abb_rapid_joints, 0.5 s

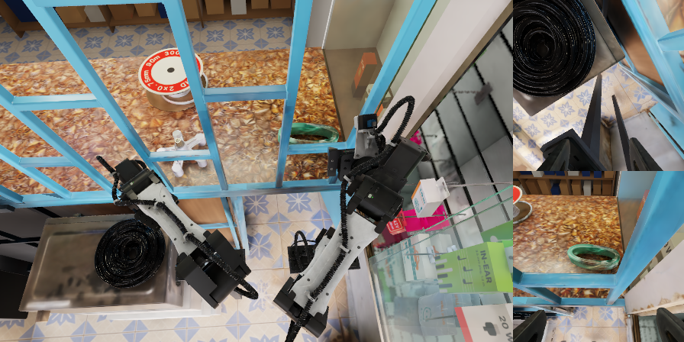R joints -41 40 66 -67 -34 -26, 191 -210 338, 84 1 -54, 2 -100 1, 94. L joints 41 59 47 -68 -5 -15, 125 299 140, 7 17 -98, 84 -54 -3, 53. Camera -163 27 933, 46 -1 -89, -6 -100 -2
T_ROB_R: MoveAbsJ [-41.3,39.6,66.1,-67.1,-34.4,-26.3], vmax, fine, tool0;
T_ROB_R: g_MoveTo 94.0;
T_ROB_L: MoveAbsJ [41.2,59.5,47.0,-68.1,-4.7,-15.4], vmax, fine, tool0;
T_ROB_L: g_MoveTo 52.7;

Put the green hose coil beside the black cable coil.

T_ROB_L: MoveAbsJ [21.7,49.5,49.0,-83.3,-2.1,-12.4], vmax, fine, tool0;
T_ROB_L: g_MoveTo 51.2;
